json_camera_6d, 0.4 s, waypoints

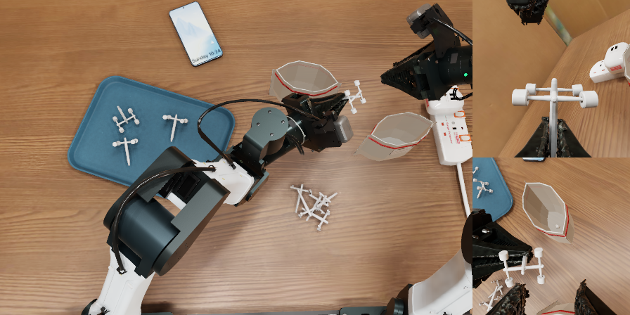R 265 -140 761, -60 -4 80, 70 -51 50, 29. L 186 -104 828, 82 -52 24, 41 83 39, 4. Camera 900, 0 -32 -95
{"right": {"position": [0.265, -0.140, 0.761], "rotation": [-0.386, -0.858, -0.340, 0.698, -0.512, 0.501], "gripper": 0.029}, "left": {"position": [0.186, -0.104, 0.828], "rotation": [0.398, 0.221, -0.890, 0.407, 0.827, 0.387], "gripper": 0.004}}

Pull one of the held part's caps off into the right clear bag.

{"right": {"position": [0.261, -0.147, 0.758], "rotation": [-0.393, -0.843, -0.367, 0.676, -0.536, 0.505], "gripper": 0.028}, "left": {"position": [0.204, -0.112, 0.821], "rotation": [0.365, 0.287, -0.886, 0.359, 0.835, 0.418], "gripper": 0.000}}
